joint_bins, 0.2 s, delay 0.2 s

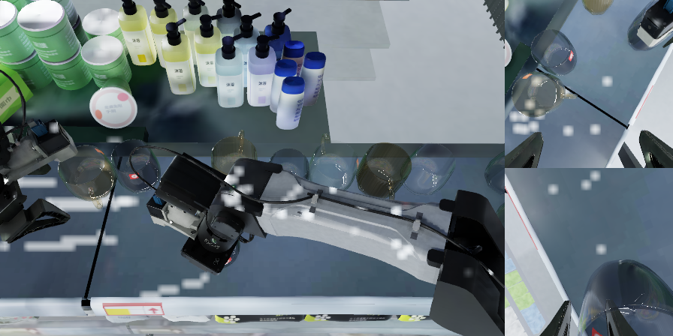R joints 65 130 111 -56 -10 2, 189 67 70, -5 30 -95, 89 -42 -17, 34. L joints -13 71 66 -65 21 43, 243 283 193, 23 -42 -88, -86 -50 1, 92. Camera -6 -1 709, 49 -2 -87, -1 -100 2

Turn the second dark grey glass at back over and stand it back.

128 119 129 128 128 128 94 128 128 128 128 128 128 255
